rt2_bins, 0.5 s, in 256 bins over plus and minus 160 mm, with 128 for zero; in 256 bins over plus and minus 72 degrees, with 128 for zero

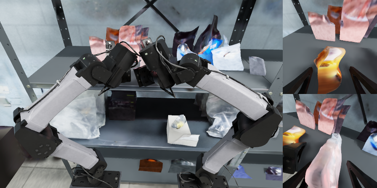R 211 12 433, 91 26 -33, 34 -92 20, 83. L 234 163 412, 91 22 -35, 22 -97 -5, 92. Camera -356 14 727, 81 4 -58, 5 -100 0

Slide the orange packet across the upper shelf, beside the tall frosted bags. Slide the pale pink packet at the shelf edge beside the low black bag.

0 132 128 124 127 129 127 28 132 129 125 128 128 130 0
